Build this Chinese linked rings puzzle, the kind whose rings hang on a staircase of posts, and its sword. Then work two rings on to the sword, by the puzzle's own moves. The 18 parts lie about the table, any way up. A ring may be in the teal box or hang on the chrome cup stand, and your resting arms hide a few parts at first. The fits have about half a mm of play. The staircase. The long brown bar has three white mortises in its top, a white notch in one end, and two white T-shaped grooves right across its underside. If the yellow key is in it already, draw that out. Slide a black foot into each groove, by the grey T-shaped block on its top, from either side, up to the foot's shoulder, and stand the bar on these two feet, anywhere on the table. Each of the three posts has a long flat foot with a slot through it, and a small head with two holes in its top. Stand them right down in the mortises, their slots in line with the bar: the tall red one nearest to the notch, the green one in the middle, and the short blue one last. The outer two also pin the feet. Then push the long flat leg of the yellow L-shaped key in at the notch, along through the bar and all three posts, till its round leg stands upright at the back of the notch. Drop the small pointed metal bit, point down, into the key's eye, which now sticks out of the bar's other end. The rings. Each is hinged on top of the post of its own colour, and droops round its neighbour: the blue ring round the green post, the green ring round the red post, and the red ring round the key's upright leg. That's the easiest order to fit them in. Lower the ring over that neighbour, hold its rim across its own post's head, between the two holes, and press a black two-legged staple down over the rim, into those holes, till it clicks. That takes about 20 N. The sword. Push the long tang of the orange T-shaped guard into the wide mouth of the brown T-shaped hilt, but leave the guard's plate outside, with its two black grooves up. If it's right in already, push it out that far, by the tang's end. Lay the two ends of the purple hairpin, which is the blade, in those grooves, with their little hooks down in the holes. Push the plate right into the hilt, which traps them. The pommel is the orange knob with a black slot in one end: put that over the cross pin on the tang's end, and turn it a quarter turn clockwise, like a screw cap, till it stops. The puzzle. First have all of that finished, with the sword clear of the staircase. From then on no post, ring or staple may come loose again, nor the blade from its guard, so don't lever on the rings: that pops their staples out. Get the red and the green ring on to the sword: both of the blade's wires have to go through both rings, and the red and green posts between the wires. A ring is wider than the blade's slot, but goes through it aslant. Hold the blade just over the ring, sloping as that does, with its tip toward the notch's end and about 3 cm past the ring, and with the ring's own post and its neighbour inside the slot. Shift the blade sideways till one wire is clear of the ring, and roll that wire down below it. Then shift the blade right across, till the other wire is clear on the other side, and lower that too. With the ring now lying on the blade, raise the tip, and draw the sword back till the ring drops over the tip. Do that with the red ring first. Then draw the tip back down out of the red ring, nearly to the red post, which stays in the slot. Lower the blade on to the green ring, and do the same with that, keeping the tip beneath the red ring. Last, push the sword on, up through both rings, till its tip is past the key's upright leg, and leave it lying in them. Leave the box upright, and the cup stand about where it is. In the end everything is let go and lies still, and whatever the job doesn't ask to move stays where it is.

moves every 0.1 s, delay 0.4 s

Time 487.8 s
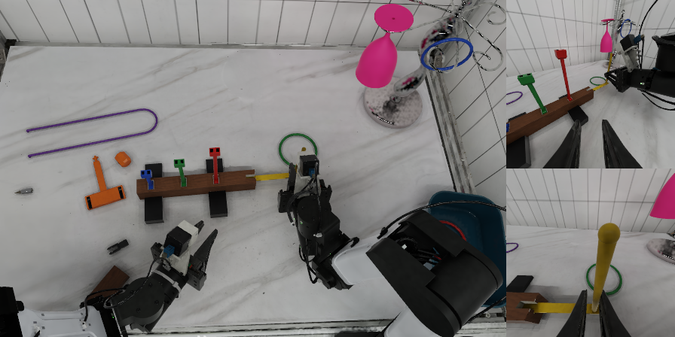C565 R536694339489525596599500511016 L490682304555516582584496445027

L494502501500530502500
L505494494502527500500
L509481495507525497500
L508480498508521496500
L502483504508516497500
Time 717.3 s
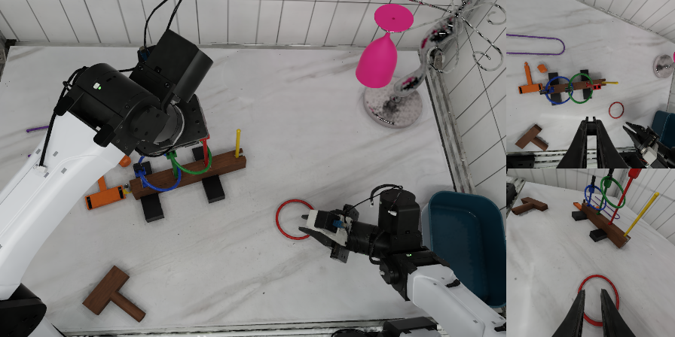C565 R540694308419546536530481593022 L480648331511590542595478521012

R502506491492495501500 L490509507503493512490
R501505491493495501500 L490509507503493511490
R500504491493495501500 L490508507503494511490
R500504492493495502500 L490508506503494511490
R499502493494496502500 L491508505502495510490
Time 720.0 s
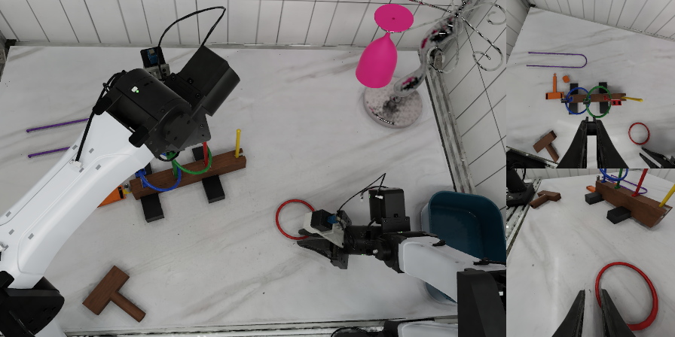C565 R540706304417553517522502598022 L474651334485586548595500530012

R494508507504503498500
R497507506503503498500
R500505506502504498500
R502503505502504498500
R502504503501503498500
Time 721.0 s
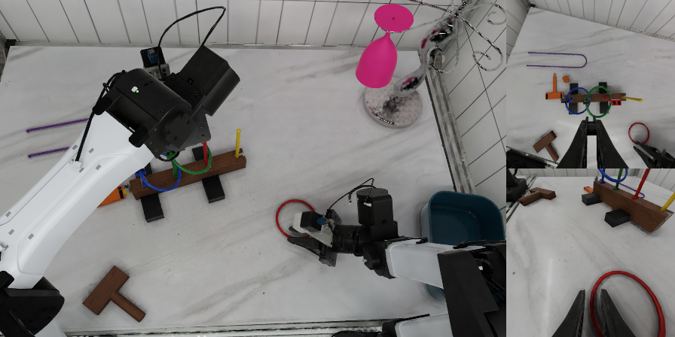C565 R535708306417551521523497597021 L474651334485586548595500530012

hold
hold
hold
hold
R500503499498500500500
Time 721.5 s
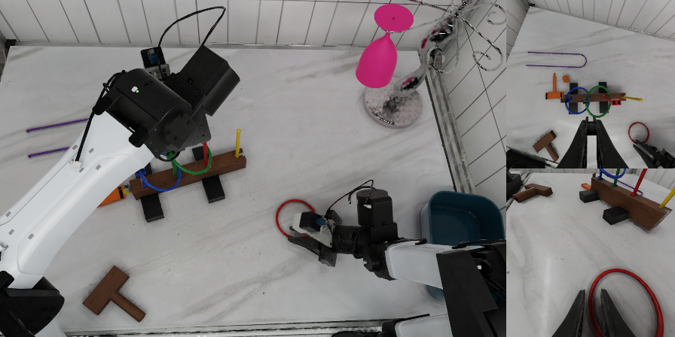C565 R536709307418552523524495597021 L474651334485586548595500530012

R500506499497500500500
R500508499496500500500
R499507500496500500500
R499503502
R499500503
R500500503
R500500502
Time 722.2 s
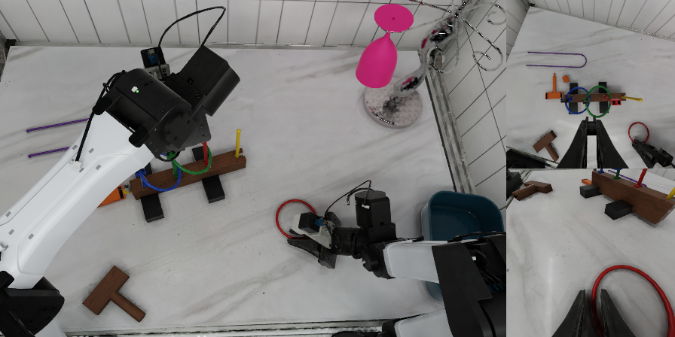C565 R536712306418554521525499597021 L474651334485586548595500530012

R500500502
R500500502
R500500502
hold
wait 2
R500500500500500499478
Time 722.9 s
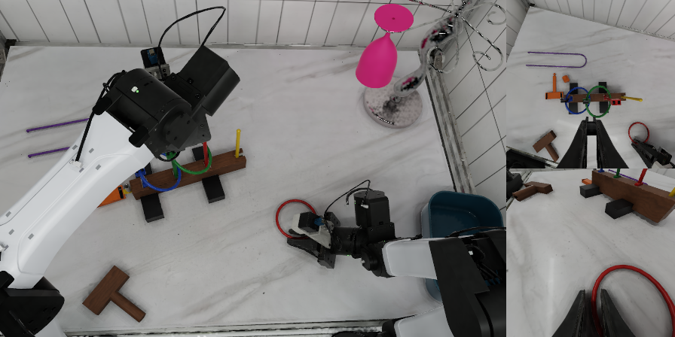C565 R536712306418554521525500597021 L474651334485586548595500530012

R500500500500500499478
R500500500500500499493
R500500498500500500494
R500500498500500500494
R500500498500500500494
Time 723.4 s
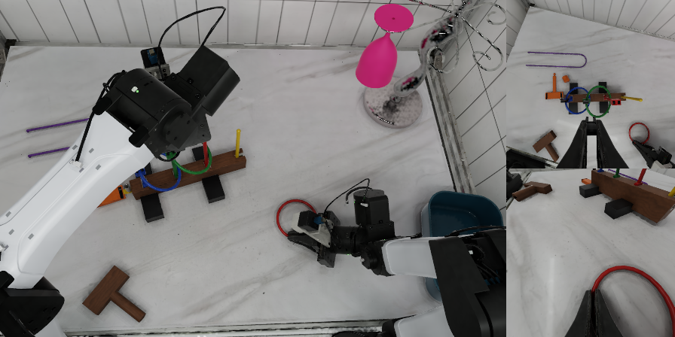C565 R536712306418554521525500597007 L475651334485586548595500530012

hold
hold
hold
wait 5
R500485500
R500470500
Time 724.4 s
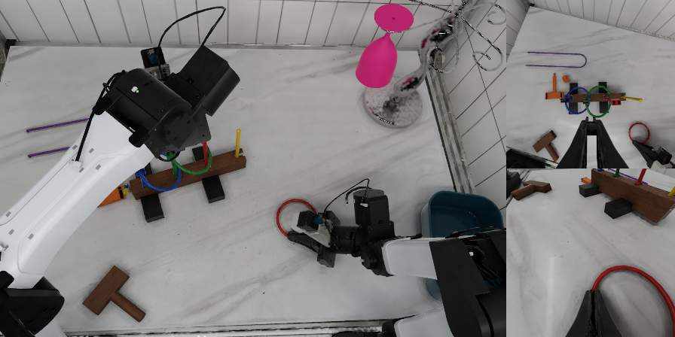C565 R536712306419554521525500597006 L475651334485586548595500530012

R500452503500497501494
R498442507500494502494
R497437507498488502494
R496436501495483504494
R493435500494480505494
R490435499493479507494
R482441502492478509494
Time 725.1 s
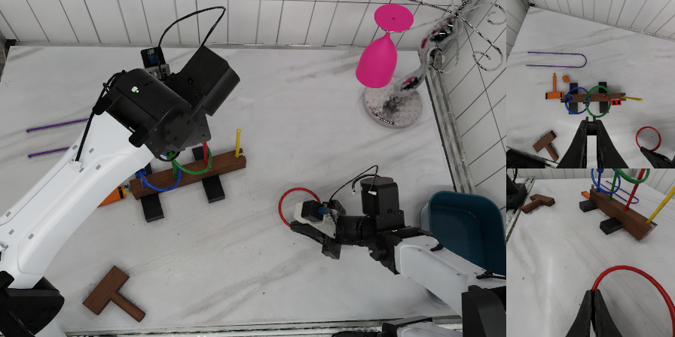C565 R535697309419554521523496597006 L475651334485586548595500530012

R476443506492477510494
R471455510493479511494
R468464512494482512494
R468471512494484512494
R478479507495490510494
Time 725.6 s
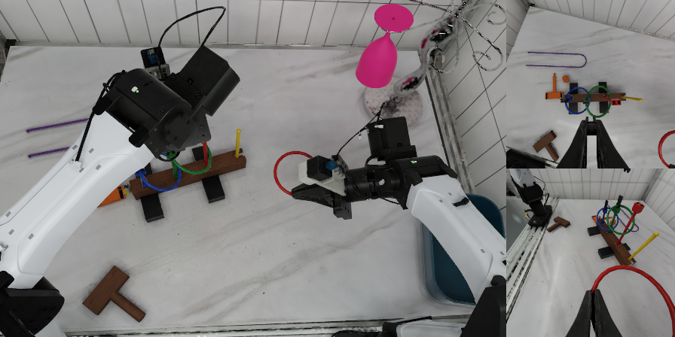C565 R532672317415552502501498600006 L475651334485586548595500530012

R477481512497491510494
R475484514497492511494
R470484522498491511494
R475489517498493510494
R479491513497494509494
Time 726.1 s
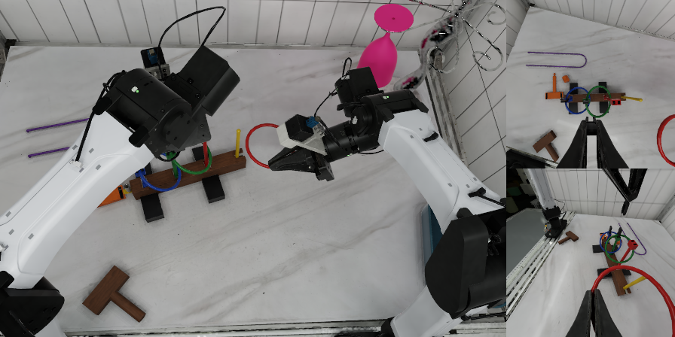C565 R520662325412545483481501598006 L475651334485586548595500530012

R483490510497495509494
R483490511498496509494
R486492509497497508494
R488493507497497508494
R489492508498497507494
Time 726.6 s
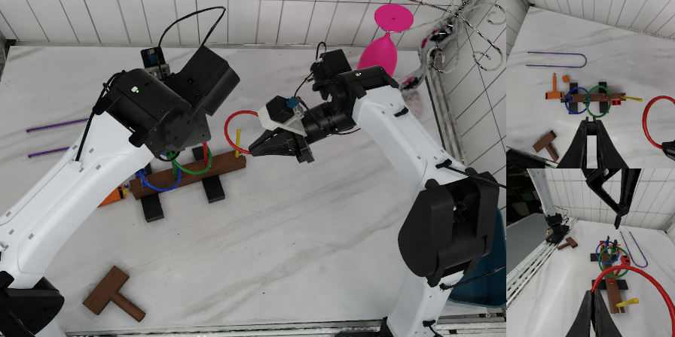C565 R511661331412540475473501596006 L475651334485586548595500530012

R490493507498497507494
R490493506498497507494
R490494506497498507494
R492494505497498506494
R494494503497499506494
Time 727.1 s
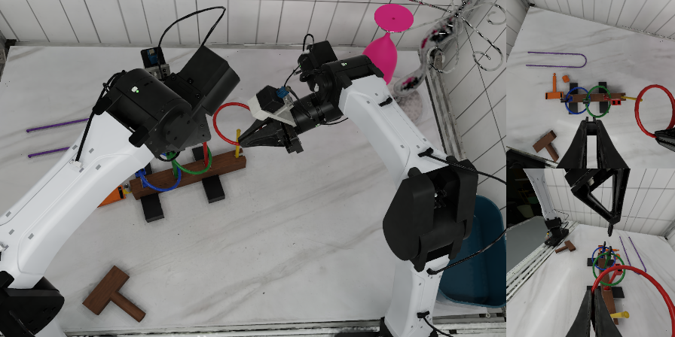C565 R507660335411537472470500595006 L475651334485586548595500530012

R496494502497499505494
R497494501498499505494
R497495501498499505494
R497495502498499505494
R497496501498499505494
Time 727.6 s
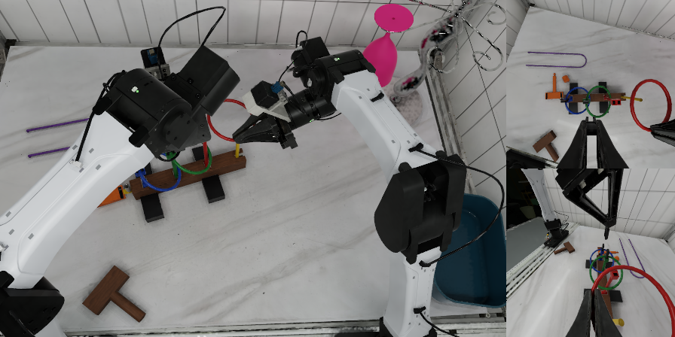C565 R504660337411535470468500595006 L475651334485586548595500530012

R498497501499500503494
hold
hold
hold
hold
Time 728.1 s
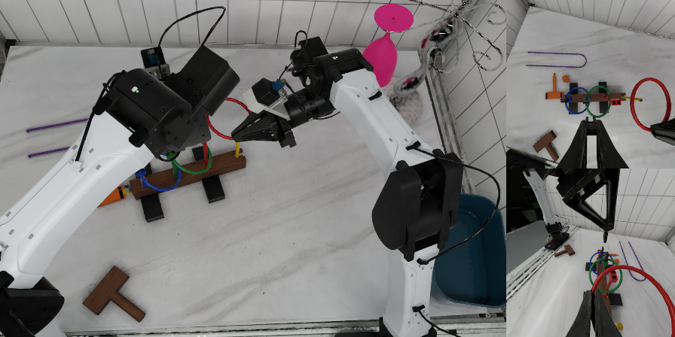C565 R504659337410532469467500594006 L475651334485586548595500530012

hold
hold
hold
hold
hold
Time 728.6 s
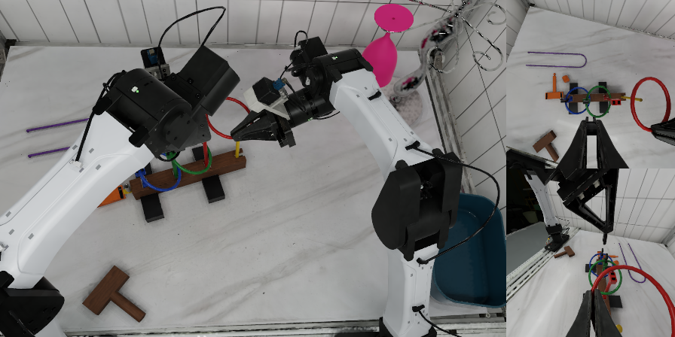C565 R503659337410530469467500594006 L475651334485586548595500530012

hold
R501499499
R501498499
R501498499
R500498499
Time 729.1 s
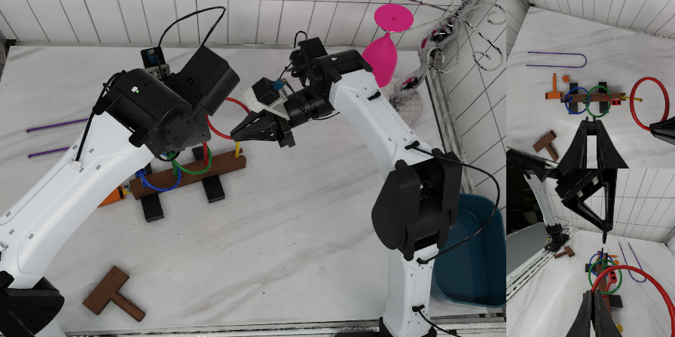C565 R503659337410530469468500595006 L475651334485586548595500530012

R500498499
R500501499500498500494
R500504498499495500494
R499508498498496503494 L506501504
R498519499495497505494 L513503508501499500490
R498528498492498506494 L518505512
R497527501492499507494 L520507511501499501490
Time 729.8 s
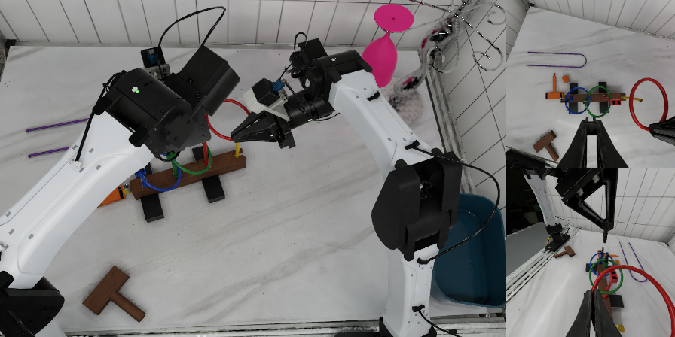C565 R503659337410530468467500594006 L475651334485586548595500530012

R497521503494499505494 L512504507
R497519504496500506494 L507503505
R497519504496500507494 L505502505502498502490
R497518503496500506494 L503502504502498502490
R497517504496500506494 L504505504501498502490
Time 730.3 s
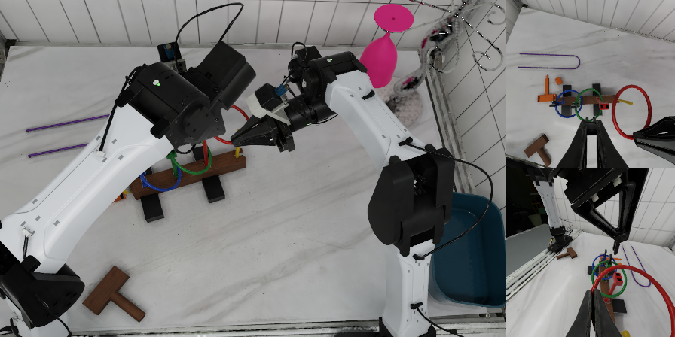C565 R503661335410525465464500593006 L481652339486586549596498529012

R497518504496500505494 L504506504
R497520504495500505494 L505505505502498501490
R498519504495500504494 L505505505502498501490
R498516503496500503494 L506504506502498501490
R498514503496500502494 L507504507502498500490
